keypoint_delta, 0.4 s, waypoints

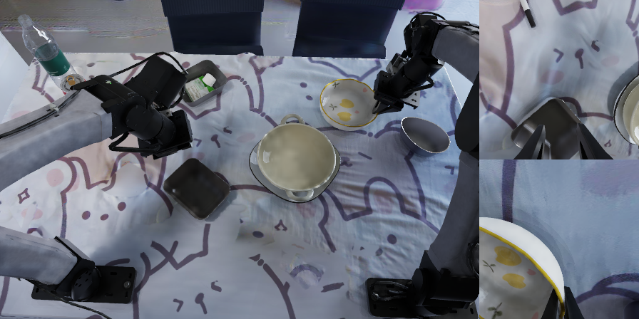R 329 698 500, -22 97 5, 93 22 -28, 6. L -138 617 357, 21 94 25, 94 -26 20, 34. Camera 737, -2 89 46, 100 2 0

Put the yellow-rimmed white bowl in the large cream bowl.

R500504501506501496495499500 L483510398474504513509503467
